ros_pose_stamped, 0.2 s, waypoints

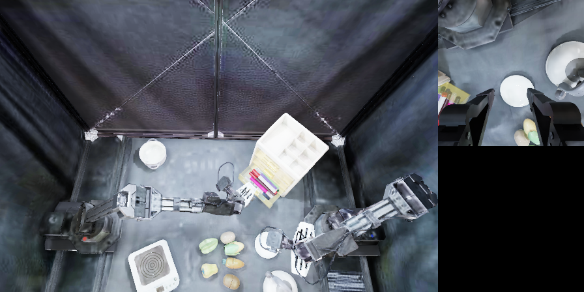R -82 -284 193, 11 -10 -99, -96 26 -13, 42. L 135 -155 51, 44 -45 -77, -53 56 -63, 0. Camera -171 4 1134, 44 -2 -90, 2 -100 3
right_pose: {position: {x: -0.0824, y: -0.2844, z: 0.1930}, orientation: {x: -0.602, y: 0.795, z: -0.074, w: 0.014}}
right_gripper: {position: 0.0416}
left_pose: {position: {x: 0.1355, y: -0.1550, z: 0.0505}, orientation: {x: -0.350, y: 0.874, z: -0.311, w: 0.129}}
left_gripper: {position: 0.0000}

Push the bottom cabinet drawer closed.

right_pose: {position: {x: -0.0823, y: -0.2844, z: 0.1928}, orientation: {x: -0.602, y: 0.795, z: -0.074, w: 0.014}}
right_gripper: {position: 0.0420}
left_pose: {position: {x: 0.1692, y: -0.1827, z: 0.0590}, orientation: {x: -0.349, y: 0.855, z: -0.355, w: 0.143}}
